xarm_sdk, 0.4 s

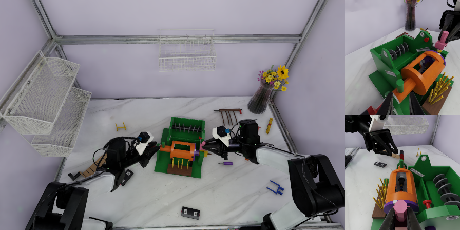R 318 -93 153, 18 95 -26, 98 -18 1, 13. L 322 118 148, 57 -78 -26, -81 -59 -3, 23. Camera -116 60 878, 64 -2 -77, -2 -100 0
right.set_servo_cartesian([318.4, -92.8, 152.6, 177.3, -74.8, 82.3])
right.set_gripper_position(118)
left.set_servo_cartesian([322.5, 117.9, 147.8, -174.2, -74.7, -59.5])
left.set_gripper_position(206)

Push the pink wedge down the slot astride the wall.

right.set_servo_cartesian([316.1, -93.9, 136.8, 180.4, -74.4, 79.0])
right.set_gripper_position(0)
left.set_servo_cartesian([322.5, 117.9, 147.8, -174.0, -74.7, -59.7])
left.set_gripper_position(211)
